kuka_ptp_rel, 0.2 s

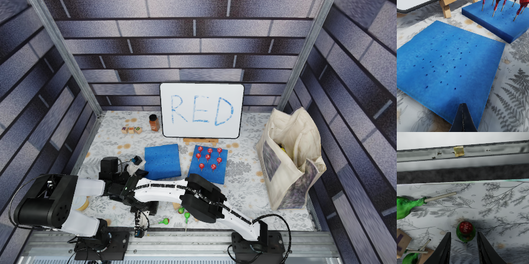R joints 77 135 112 -67 4 -100, 116 135 34, 6 -3 -100, 6 100 -2, 34. L joints -4 85 18 22 39 32, 287 181 42, 51 -66 -56, -79 -62 1, 0. Camera -142 -76 873, 64 0 -77, 0 -100 0

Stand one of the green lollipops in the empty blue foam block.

R: PTP_REL {A1 -0.06, A2 0.20, A3 -1.06, A4 1.29, A5 0.02, A6 -0.01}
R: GRIP(34.1)
L: PTP_REL {A1 0.20, A2 2.53, A3 -0.55, A4 3.23, A5 0.16, A6 0.19}
